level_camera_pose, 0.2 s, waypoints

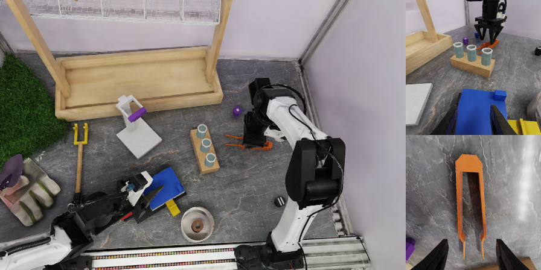R 253 816 387, -1 100 0, -12 0 -99, 58. L -53 752 203, 71 28 64, 66 4 -75, 36. Camera 865, 10 90 43, 99 -11 0
R563704347499600500488500401058 L487688301571528564566504425036

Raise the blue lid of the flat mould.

R563704347500600500488500401058 L491689298577525559561502421036
